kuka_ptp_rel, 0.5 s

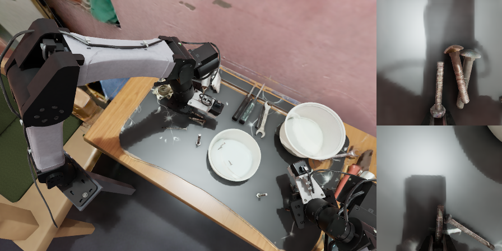R joints 7 103 61 -29 -9 -50, 369 -228 15, 28 21 -94, 83 -54 13, 12. L joints -18 119 86 -52 8 57, 381 169 11, 3 -14 -99, -97 -25 1, 11. Camera 165 -11 619, 27 22 -94, 64 -77 0

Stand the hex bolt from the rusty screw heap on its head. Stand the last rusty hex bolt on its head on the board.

R: GRIP(5.6)
L: PTP_REL {A1 0.01, A2 -2.87, A3 -0.10, A4 0.17, A5 0.50, A6 0.29}
L: GRIP(26.3)
